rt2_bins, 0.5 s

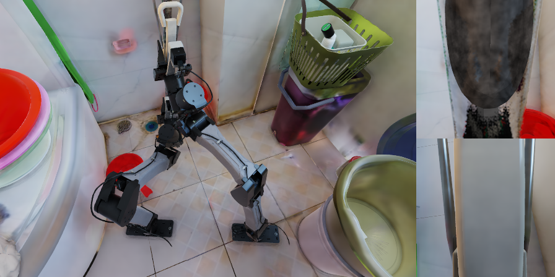R 387 115 638, 77 29 58, 43 -90 -12, 31. L 428 165 373, 91 29 29, 34 -93 -13, 19. Camera -133 -32 957, 55 3 -84, 5 -100 0

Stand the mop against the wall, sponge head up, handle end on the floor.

0 126 133 127 125 124 135 255 128 128 128 128 128 128 255
